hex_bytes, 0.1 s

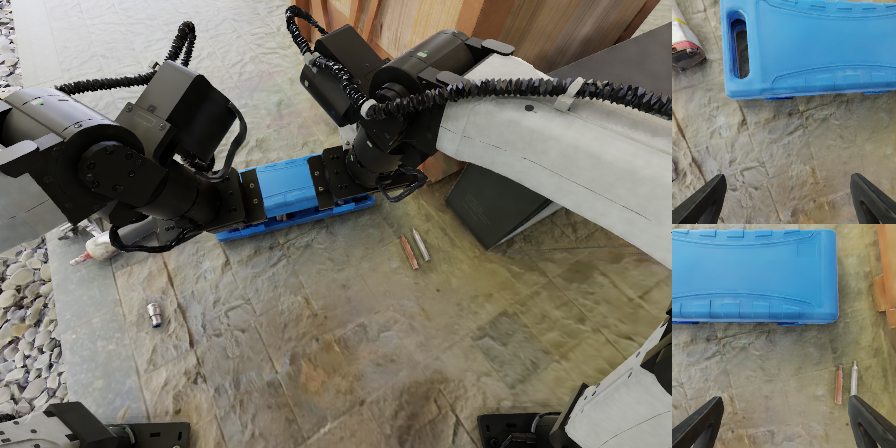R 32 383 289, -12 93 34, 96 2 29, 90. L -150 389 237, 8 93 36, 96 -17 22, 89. Camera 561, 1 86 50, 100 -1 0

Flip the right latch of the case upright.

8008058058008008000AD7E47F67EC81180B8040BD
